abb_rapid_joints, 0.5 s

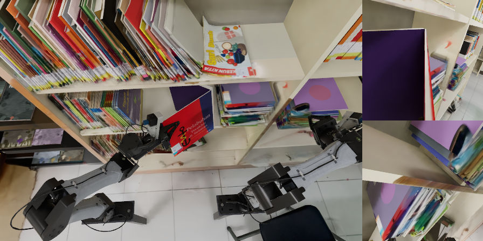R joints -68 79 78 -60 -49 6, 232 -515 271, 82 -1 -57, -50 -50 -71, 43. L joints -43 74 30 47 13 -13, 266 -24 260, 55 -83 6, -82 -53 21, 3. Camera -90 -32 962, 46 -1 -89, -6 -100 -2
T_ROB_R: MoveAbsJ [-67.9,79.1,78.2,-60.4,-49.3,5.8], vmax, fine, tool0;
T_ROB_R: g_MoveTo 42.7;
T_ROB_L: MoveAbsJ [-43.4,73.6,30.2,47.1,13.1,-12.9], vmax, fine, tool0;
T_ROB_L: g_MoveTo 2.9;

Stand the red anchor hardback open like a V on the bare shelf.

T_ROB_R: g_MoveTo 42.4;
T_ROB_L: MoveAbsJ [-36.2,90.0,40.4,53.0,19.3,-7.9], vmax, fine, tool0;
T_ROB_L: g_MoveTo 0.0;
